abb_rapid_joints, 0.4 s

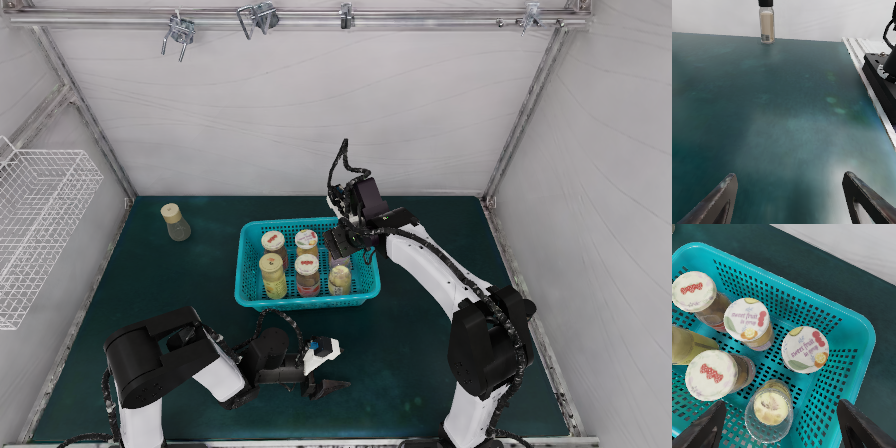R joints 26 101 88 -38 -4 -3, 423 -79 203, 53 33 -78, 52 -86 -2, 78. L joints -55 110 26 63 26 8, 174 -74 60, 13 -94 -32, -99 -14 3, 72. Camera -127 -50 895, 65 -2 -76, -1 -100 1
T_ROB_R: MoveAbsJ [25.7,101.1,87.9,-37.8,-4.2,-3.4], vmax, fine, tool0;
T_ROB_R: g_MoveTo 78.3;
T_ROB_L: MoveAbsJ [-54.8,110.0,25.6,63.1,26.1,8.2], vmax, fine, tool0;
T_ROB_L: g_MoveTo 72.1;

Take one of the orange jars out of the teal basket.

T_ROB_R: MoveAbsJ [24.3,117.7,111.0,-47.7,-1.6,-0.5], vmax, fine, tool0;
T_ROB_R: g_MoveTo 79.4;
T_ROB_L: MoveAbsJ [-54.8,109.9,25.9,65.5,26.1,8.1], vmax, fine, tool0;
T_ROB_L: g_MoveTo 72.2;
